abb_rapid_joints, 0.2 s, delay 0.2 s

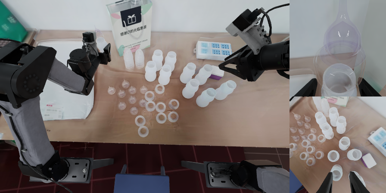R joints 3 74 73 -58 -24 -35, 308 -221 241, 44 44 -78, 70 -72 -1, 29. L joints -9 130 51 73 1 -1, 527 228 77, 98 -17 -11, -17 -99 1, 69. Camera 53 5 573, 40 2 -92, 3 -100 -1
T_ROB_R: MoveAbsJ [2.8,74.3,72.8,-57.7,-24.1,-34.5], vmax, fine, tool0;
T_ROB_R: g_MoveTo 29.5;
T_ROB_L: MoveAbsJ [-8.9,129.5,50.6,72.9,0.6,-1.3], vmax, fine, tool0;
T_ROB_L: g_MoveTo 69.4;

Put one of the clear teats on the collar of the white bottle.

T_ROB_R: g_MoveTo 29.7;
T_ROB_L: MoveAbsJ [-8.6,110.6,38.7,57.8,1.5,-0.7], vmax, fine, tool0;
T_ROB_L: g_MoveTo 70.4;
